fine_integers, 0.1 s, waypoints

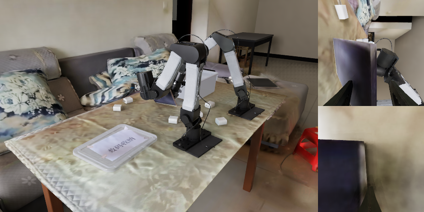R 358 -6 14, 23 28 -93, 24 -94 -22, 0. L 326 127 155, 49 -86 -11, 6 -9 99, 63. Camera -533 988 553, 64 -66 -39, -71 -70 0
35840,-604,1443,-28392,-3087,-3891,0,32558,12719,15476,16325,4446,3791,6348

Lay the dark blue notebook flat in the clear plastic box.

34800,317,745,-28111,-3259,-3260,0,33631,13895,16587,16275,4392,4725,6427
